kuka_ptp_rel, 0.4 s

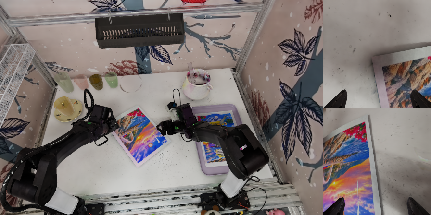R joints 24 97 46 5 -20 16, 357 -84 54, 45 58 -68, 39 -81 -43, 81. L joints -20 93 55 -23 -11 -43, 368 206 65, 50 4 -86, 39 -90 19, 82. Camera -93 -41 903, 55 -4 -83, -8 -100 -1

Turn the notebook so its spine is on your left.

R: PTP_REL {A1 5.91, A2 -1.84, A3 -0.13, A4 -3.41, A5 7.73, A6 -3.66}
R: GRIP(88.2)
L: PTP_REL {A1 -3.79, A2 6.09, A3 2.18, A4 1.77, A5 -2.85, A6 -7.48}
L: GRIP(90.5)
